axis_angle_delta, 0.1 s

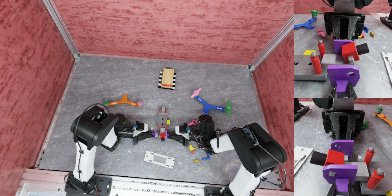R 243 -47 36, -1 96 -27, 100 1 1, 15. L 242 42 31, 4 -98 -18, -100 -4 2, 15. Camera 25 54 827, 47 3 -88, 8 -100 1

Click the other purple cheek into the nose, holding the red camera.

right position: 0.0 0.0 0.0; gripper: 0.0
left position: -0.1 0.0 0.4; rotation: -0.52 -0.79 -0.34 1.4; gripper: 0.0
